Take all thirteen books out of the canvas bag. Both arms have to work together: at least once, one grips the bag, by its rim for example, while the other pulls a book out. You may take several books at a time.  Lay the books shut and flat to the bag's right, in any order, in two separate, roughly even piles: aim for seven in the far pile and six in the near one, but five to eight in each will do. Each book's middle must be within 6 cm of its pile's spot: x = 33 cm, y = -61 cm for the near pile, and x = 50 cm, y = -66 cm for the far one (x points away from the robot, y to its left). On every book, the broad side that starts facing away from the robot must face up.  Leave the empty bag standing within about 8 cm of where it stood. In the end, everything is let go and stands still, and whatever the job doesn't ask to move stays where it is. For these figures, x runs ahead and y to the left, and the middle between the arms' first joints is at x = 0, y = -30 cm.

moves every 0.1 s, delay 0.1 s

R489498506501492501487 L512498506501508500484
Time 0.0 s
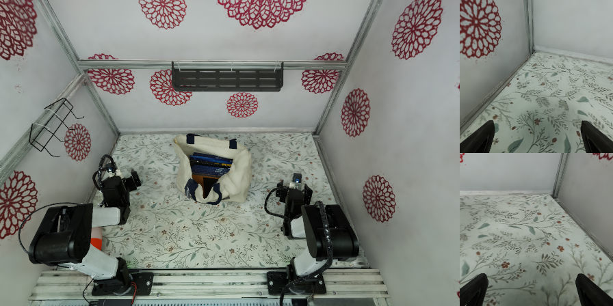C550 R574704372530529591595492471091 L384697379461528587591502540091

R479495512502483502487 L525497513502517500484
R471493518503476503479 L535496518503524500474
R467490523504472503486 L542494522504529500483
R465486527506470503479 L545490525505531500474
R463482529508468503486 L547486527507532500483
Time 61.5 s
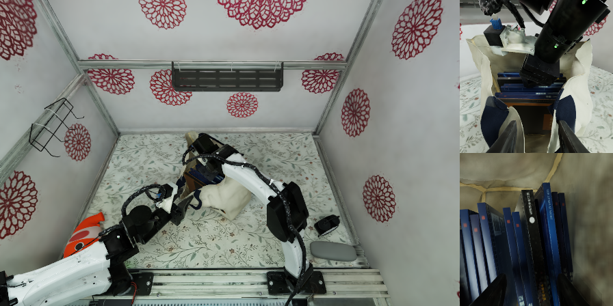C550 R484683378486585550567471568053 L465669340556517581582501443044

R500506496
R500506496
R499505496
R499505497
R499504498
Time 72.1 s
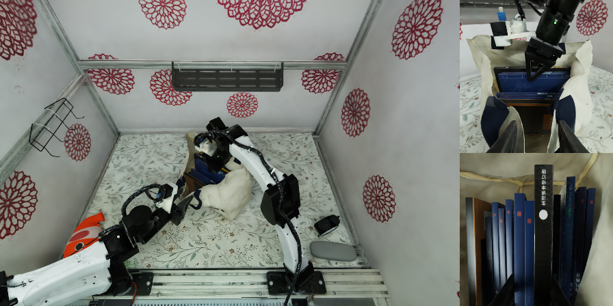C550 R485680376463592514558511581029 L465669340556517581582501443044

R506415503507506521490
R504424501508505518490
R505420501509507519490
R506411501513509521490
R504419500513507519490
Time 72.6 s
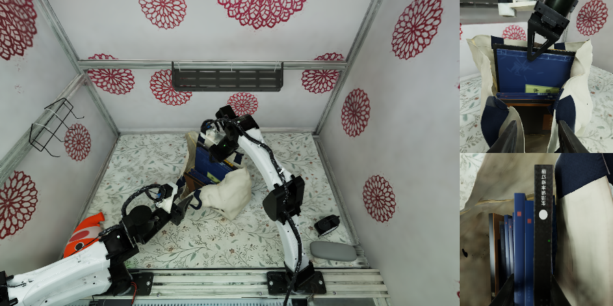C550 R487666379452586517563521575029 L465669340556517581582501443044

R506410502516510521490
R504415499517507518490
R503417498518507517490
R503422497517506515490
R503427496516505514490
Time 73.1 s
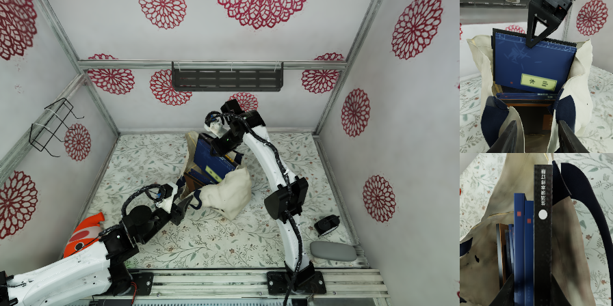C550 R488662381448583519565524572029 L465669340556517581582501443044

R503427496517505514490
R503427496516505514490
R506408498521509518490
R505415497520507517490
R507411498523508517490
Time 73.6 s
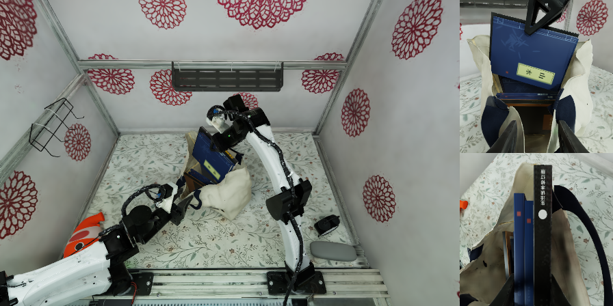C550 R489649382442576530569526567029 L465669340556517581582501443044

R510417494526503513490
R511422491529501509490
R520428487532496503490
R528432483535494498490
R538449488533492490490
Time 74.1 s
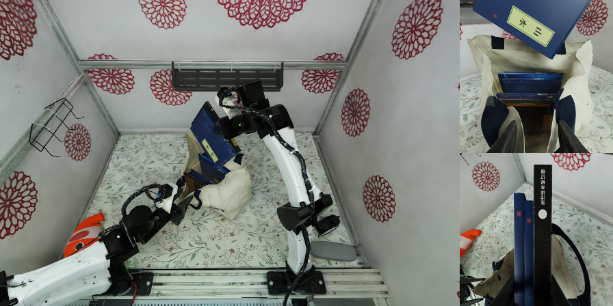C550 R495624378435559548569520569029 L465669340556517581582501443044

R543466494531492485490
R535480499525492484490
R536490501522492481490
R537493501521492479490
R538491500521492480490
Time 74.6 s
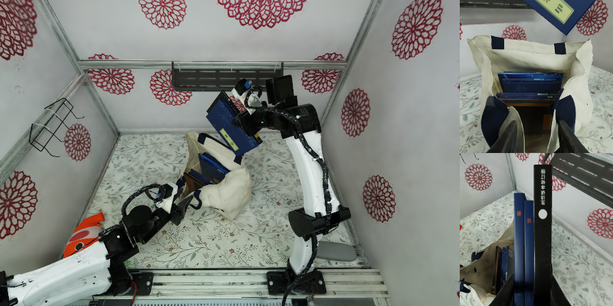C550 R511619379440556557568497574029 L465669340556517581582501443044

R541486501523492479490
R542482501525492479490
R538480499525491479490
R538479501526492479490
R538480502526492478490
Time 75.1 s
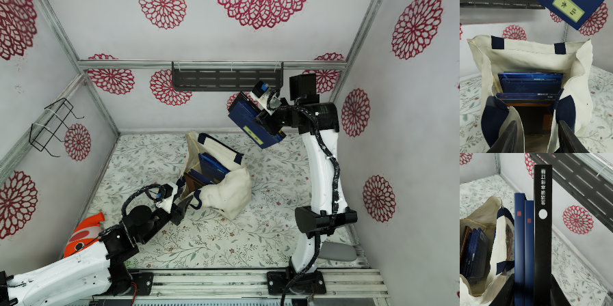C550 R529618383450557565564474572029 L465669340556517581582501443044

R532481502524492480490
R533485507526493479490
R533488512528493477490
R527489511526493479490
R528490514528494478490
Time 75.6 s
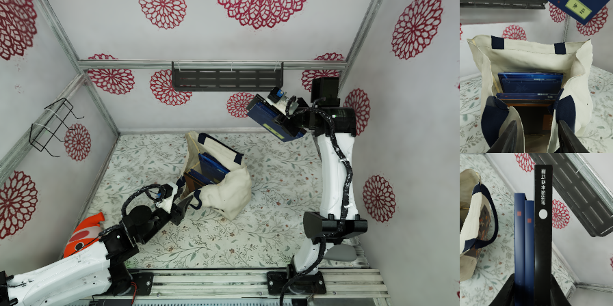C550 R545621385458556571557455569029 L465669340556517581582501443044

R527493515530493477490
R524495513529494478490
R522498514529494478490
R518501516530494478490
R514500514529494479490
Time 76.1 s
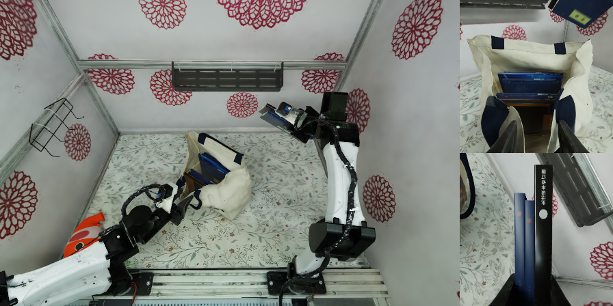C550 R555631389464551578548438562029 L465669340556517581582501443044

R513503514528494479490
R512503514529495479490
R512506514529495478490
R507494510526495481490
R508492511526495481490
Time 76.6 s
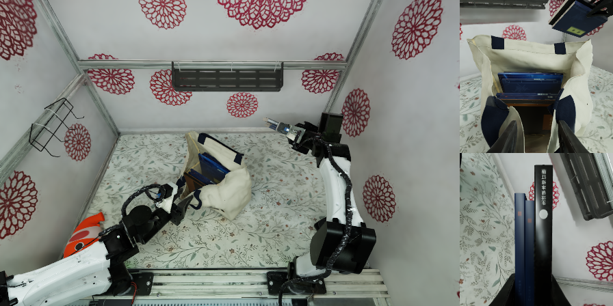C550 R560648393467546582539427557029 L465669340556517581582501443044

R509493511528496480490
R510504511528496479490
R508498509524497481490
R509498510524497481490
R510497513526496479490
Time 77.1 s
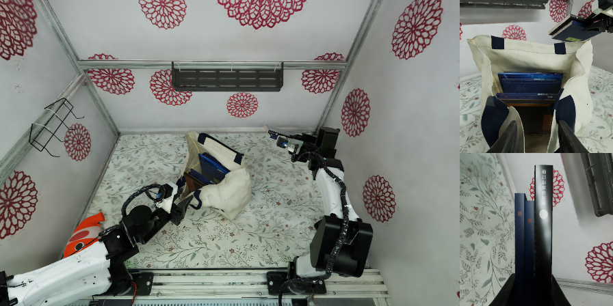C550 R563659395468540586531419549029 L465669340556517581582501443044

R512507514527496478490
R513518514525497478490
R513522516524498478490
R513521516524498478490
R510504513523498480490
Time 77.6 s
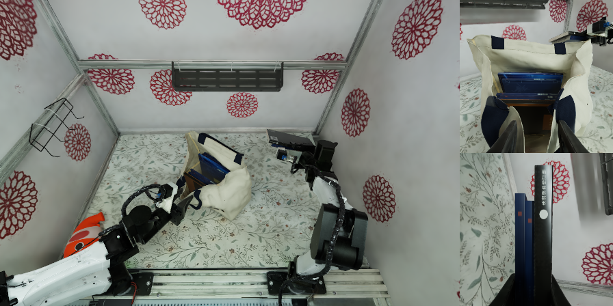C550 R567675398470533589520411540029 L465669340556517581582501443044

R509501510521498482490
R507502509520499483490
R507512508517499484490
R506514506514499485490
R505519504511500486490
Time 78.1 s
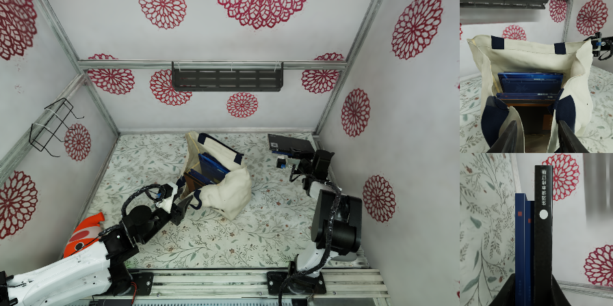C550 R570686400470529591515407535029 L465669340556517581582501443044

R505519503511500487490
R504522503512500487490
R504517503511500488490
R503516502510500488490
R502511502511500488490
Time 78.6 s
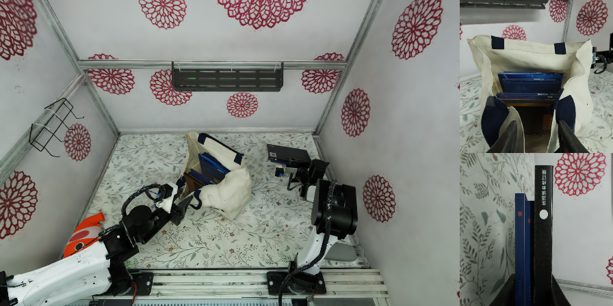C550 R571702399470533590515409538029 L465669340556517581582501443044

R502508502512499488490
R502508501511499488490
R501506501510499488490
R501506499508500490490
R500507498507500490490
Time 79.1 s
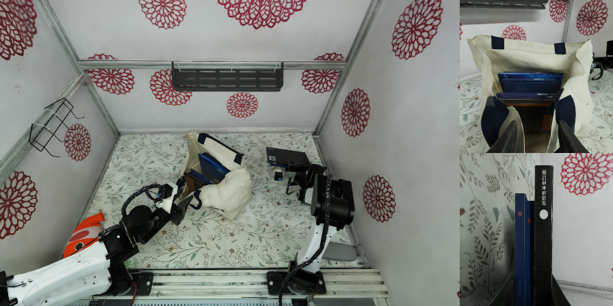C550 R571707400470529591512407534029 L465669340556517581582501443044

R500508497506500491490
R500510497505501492490
R500512496504501492490
R500513495503501493490
R500514495502501493490
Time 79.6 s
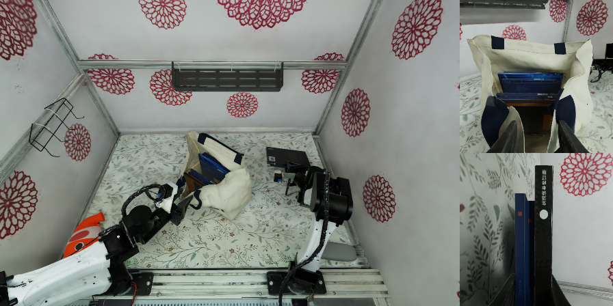C550 R572708401471526592510405530029 L465669340556517581582501443044

R499513494501501494490
R499512494500501494490
R499511493500501494490
R499511493500501494490
R499511493500501494490
R499511493500501494490
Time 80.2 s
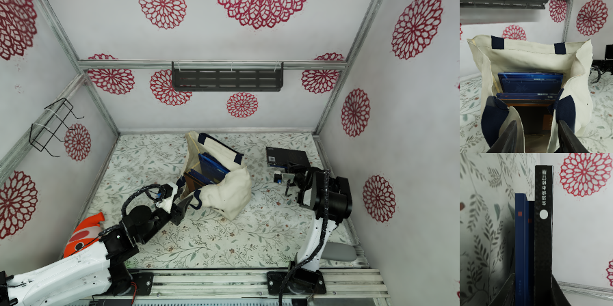C550 R572709401471525592508405529029 L465669340556517581582501443044

R500510495499501495490
R500508497499502496490
R501506498499502498490
R502505499499503499490
R502504500
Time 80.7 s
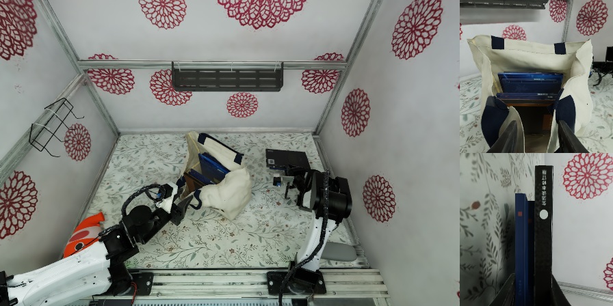C550 R571711400471525592504404528029 L465669340556517581582501443044

R502503500
R502503500
R503503500
R503503500
R502503500
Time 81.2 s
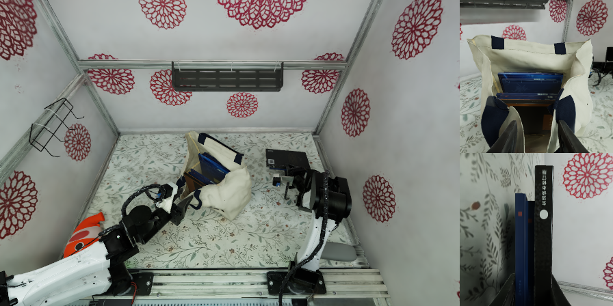C550 R571711400472525593504404527029 L465669340556517581582501443044

R502503500
R502503500
R502503500
R501503500
R501503500
R501503500
R500503500
R500503500
R500503500
R501502500
R500503500
R500502500
R500502500
R500512497490500502514
R499522494482500503507
